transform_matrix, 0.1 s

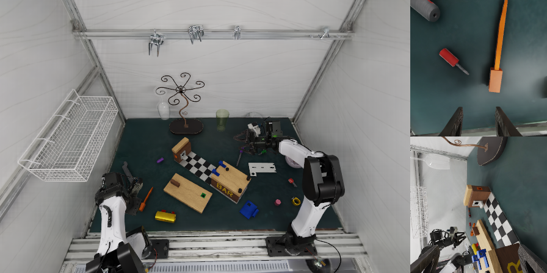R 427 -123 168, 25 89 -39, 6 -41 -91, 94. L 155 372 65, 20 5 -98, -26 -96 -11, 37. Camera -135 66 887, 64 -2 -76, -2 -100 1
right matrix: 0.966 0.056 0.253 0.427 -0.209 -0.412 0.887 -0.123 0.154 -0.909 -0.387 0.168; gripper: 0.094
left matrix: 0.945 -0.262 0.198 0.155 -0.277 -0.959 0.054 0.372 0.176 -0.106 -0.979 0.065; gripper: 0.037

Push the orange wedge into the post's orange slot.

right matrix: 0.966 0.056 0.253 0.427 -0.208 -0.412 0.887 -0.123 0.153 -0.909 -0.386 0.168; gripper: 0.095
left matrix: 0.921 -0.319 0.222 0.159 -0.318 -0.947 -0.042 0.353 0.224 -0.032 -0.974 0.061
